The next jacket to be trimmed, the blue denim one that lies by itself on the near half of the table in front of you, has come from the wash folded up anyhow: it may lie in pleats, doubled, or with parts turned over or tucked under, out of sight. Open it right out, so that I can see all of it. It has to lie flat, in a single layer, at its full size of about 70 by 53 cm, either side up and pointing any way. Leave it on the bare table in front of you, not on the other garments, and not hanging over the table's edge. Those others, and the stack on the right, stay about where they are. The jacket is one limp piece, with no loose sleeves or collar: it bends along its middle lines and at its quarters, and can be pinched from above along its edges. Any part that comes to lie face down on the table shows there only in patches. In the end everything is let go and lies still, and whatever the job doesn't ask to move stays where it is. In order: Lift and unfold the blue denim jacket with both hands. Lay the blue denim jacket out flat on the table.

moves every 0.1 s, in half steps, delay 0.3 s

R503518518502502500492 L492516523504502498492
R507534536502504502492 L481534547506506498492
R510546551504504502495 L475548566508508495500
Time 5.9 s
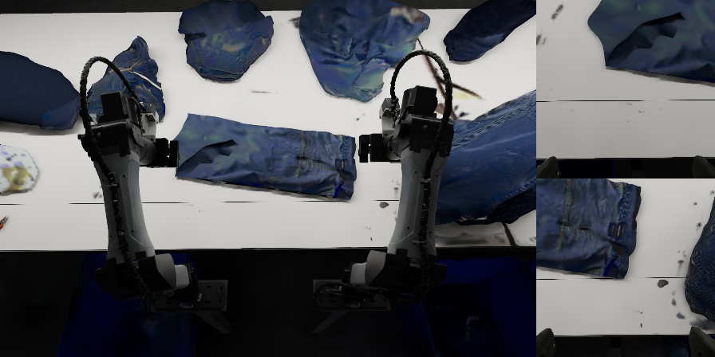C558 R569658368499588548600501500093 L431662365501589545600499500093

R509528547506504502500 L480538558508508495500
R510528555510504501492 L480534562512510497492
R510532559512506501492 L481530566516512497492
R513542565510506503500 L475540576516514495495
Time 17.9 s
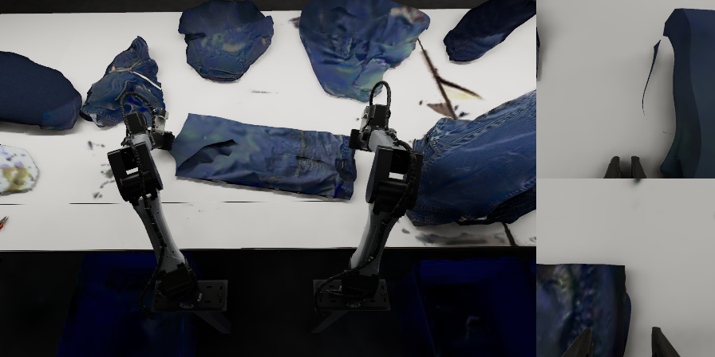C558 R580721425502582557599508486042 L408735442525569567596491474010

hold
R500502494
R499504490502500502500
R499508484
R496510478502498504500
R494504478504498506500
R493494482506496506500
R493486484510496505500
R493478486512496503500
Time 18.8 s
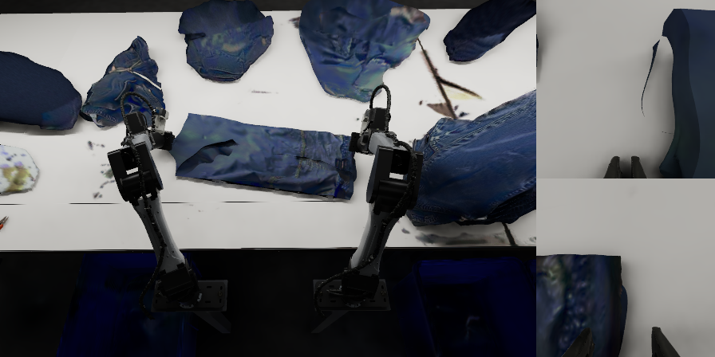C558 R580723424502583556599508485042 L408735443526569567596490473010

R493476486512496503500
R491474489512496503500
R491476489512496503500
R491478485512496503500
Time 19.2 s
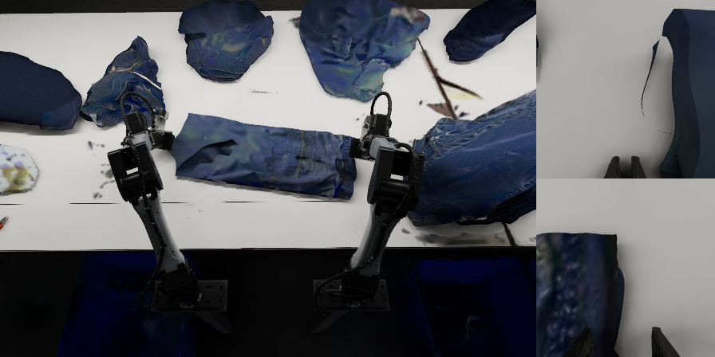C558 R580727420499584555598511485042 L408735443526569567596490473010

R493480484512496503500
R493478484512496505500
R493478488512496503500
R493480488510496503500
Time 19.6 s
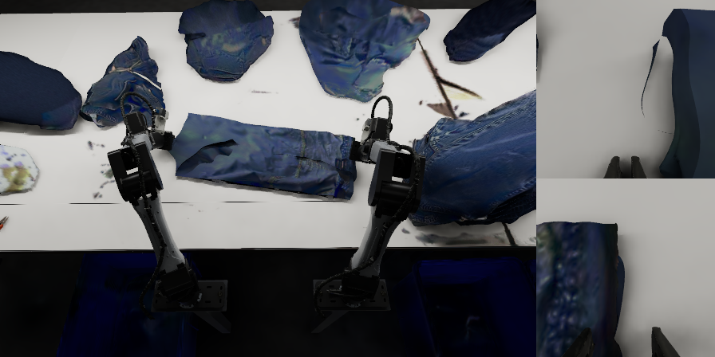C558 R580727418498583556598512486042 L408735443526569567596490473010

R491484489510496503500
R491488487510496503500
R491488487510496503500
R491490489508496503500
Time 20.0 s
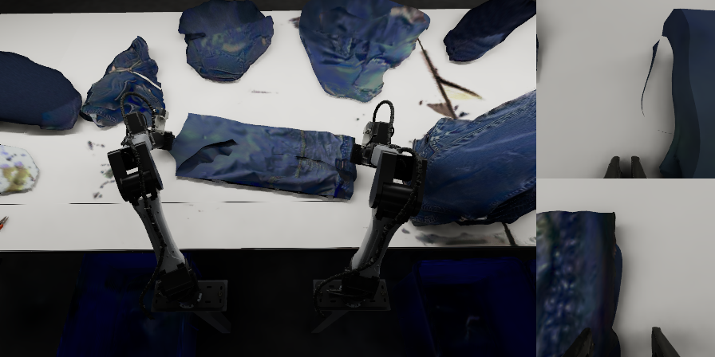C558 R580728415496582558598514486042 L408735443526569567596490473010

R491490493508496501500
R492490495508496501500
R492494495508496501500
R492500495506496502500
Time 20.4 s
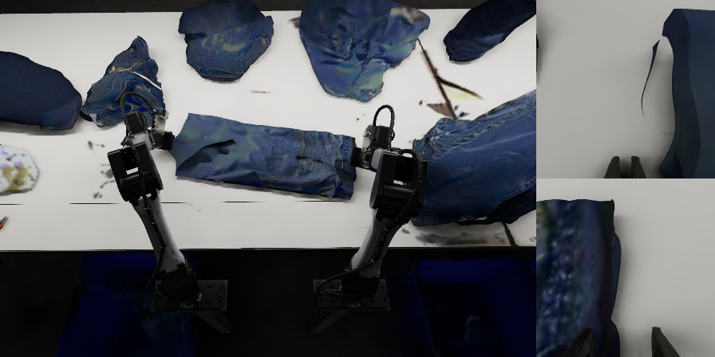C558 R580730413495581558598516486042 L408735443526569567596490473010

R494500494506496502500
R494506494
R493512492
R491514493
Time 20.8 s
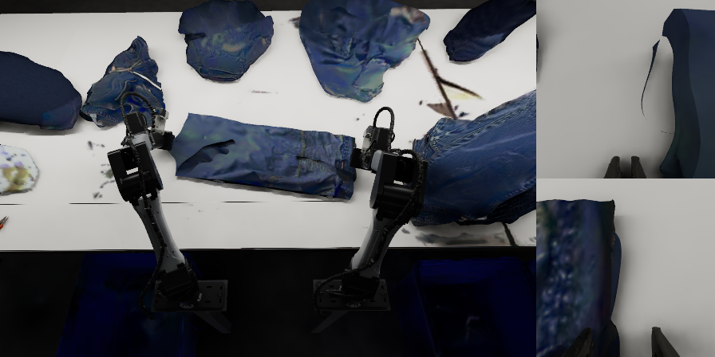C558 R580730414495580560598516487042 L408735443526569567596490473010

R491520491
R491526491
R491528489
R491526487
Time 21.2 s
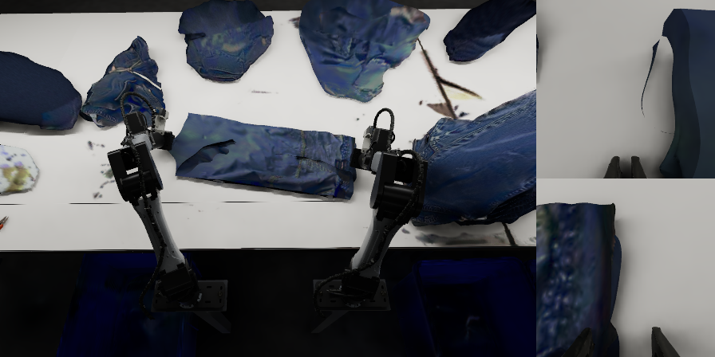C558 R580730414495579561598517487042 L408735443526569567596490473010

R491526485494498502500
R491526483494498502500
R491526483494498502500
R491526483494498502500
